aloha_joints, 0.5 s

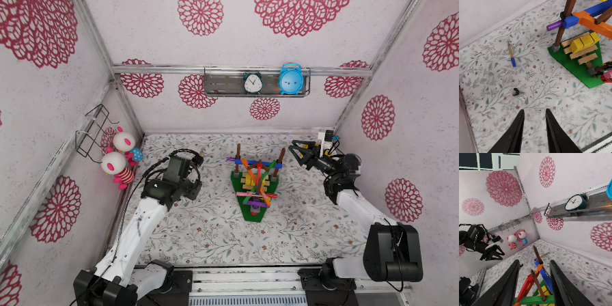R joints -1 84 48 51 -56 34, 385 -172 340, 56 82 15, 81 -49 -31, 45. L joints -19 70 65 -50 2 10, 300 202 215, 55 -21 -81, -48 -87 -11, 33. Camera -93 83 909, 62 -3 -79, -2 -100 2
[-0.325, 1.226, 1.143, -0.875, 0.030, 0.180, 0.36, -0.020, 1.462, 0.843, 0.896, -0.976, 0.588, 0.49]

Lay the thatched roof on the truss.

[-0.161, 1.063, 1.076, -1.086, 0.000, -0.021, 0.37, -0.116, 1.338, 1.016, 0.650, -0.598, 0.329, 0.50]
